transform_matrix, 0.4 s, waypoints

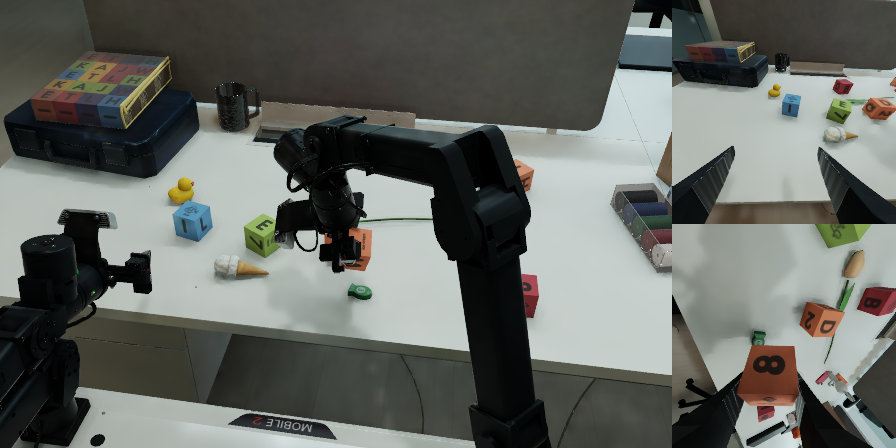R 323 -48 105, 35 -12 -93, 93 10 34, 47. L 238 300 106, 96 -1 -28, 0 -100 3, 88. Camera -461 -166 762, 78 14 -61, 17 -98 0
right matrix: -0.052 0.934 0.355 0.323 0.988 0.099 -0.116 -0.048 -0.143 0.345 -0.928 0.105; gripper: 0.047
left matrix: 0.283 0.000 0.959 0.238 0.033 -0.999 -0.010 0.300 0.959 0.034 -0.283 0.106; gripper: 0.088

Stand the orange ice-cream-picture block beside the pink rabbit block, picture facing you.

right matrix: 0.389 0.662 0.640 0.331 0.829 -0.555 0.070 -0.109 0.401 0.504 -0.765 0.114; gripper: 0.028
left matrix: 0.283 0.000 0.959 0.238 0.033 -0.999 -0.009 0.300 0.959 0.034 -0.283 0.106
